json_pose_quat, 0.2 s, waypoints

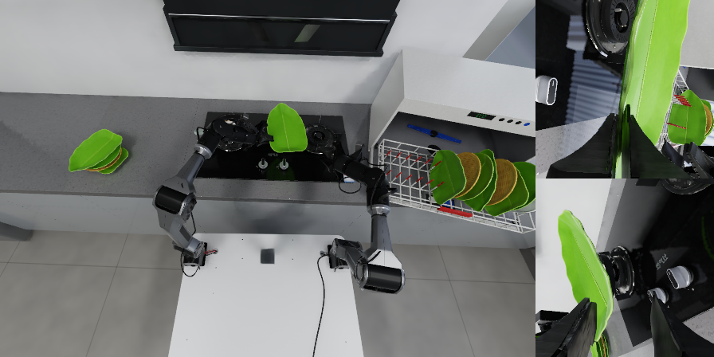R 292 -196 202, 72 53 -45, -36 -26 -89, 40. L 364 1 195, 28 -80 -53, 9 -53 85, 4. Camera -177 6 865, 48 0 -88, 1 -100 1
{"right": {"position": [0.292, -0.196, 0.202], "rotation": [0.468, -0.758, 0.387, -0.238], "gripper": 0.040}, "left": {"position": [0.364, 0.001, 0.195], "rotation": [0.474, 0.868, 0.107, 0.105], "gripper": 0.004}}

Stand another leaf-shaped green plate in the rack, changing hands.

{"right": {"position": [0.297, -0.179, 0.197], "rotation": [0.497, -0.740, 0.405, -0.202]}, "left": {"position": [0.366, -0.008, 0.186], "rotation": [0.484, 0.864, 0.112, 0.080], "gripper": 0.000}}
